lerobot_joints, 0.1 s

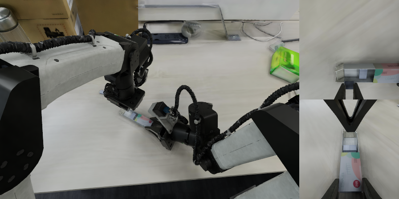R joints 16 98 12 52 -35 -20, 269 -50 17, 49 74 -46, 83 -56 -1, 31. L joints -32 116 87 -60 0 2, 322 26 45, 1 -2 -100, -56 -83 1, 11. Camera 44 1 543, 52 -9 -85, -9 -99 5
{"right_j1.pos": 16.5, "right_j2.pos": 98.0, "right_j3.pos": 11.8, "right_j4.pos": 52.4, "right_j5.pos": -34.6, "right_j6.pos": -20.2, "right_grip.pos": 33, "left_j1.pos": -32.4, "left_j2.pos": 115.5, "left_j3.pos": 86.7, "left_j4.pos": -60.2, "left_j5.pos": 0.4, "left_j6.pos": 1.6, "left_grip.pos": 12}

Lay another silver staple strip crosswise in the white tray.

{"right_j1.pos": 16.5, "right_j2.pos": 98.0, "right_j3.pos": 11.8, "right_j4.pos": 52.4, "right_j5.pos": -34.6, "right_j6.pos": -20.2, "right_grip.pos": 30, "left_j1.pos": -32.6, "left_j2.pos": 115.3, "left_j3.pos": 85.3, "left_j4.pos": -57.6, "left_j5.pos": 0.0, "left_j6.pos": 1.5, "left_grip.pos": 6}
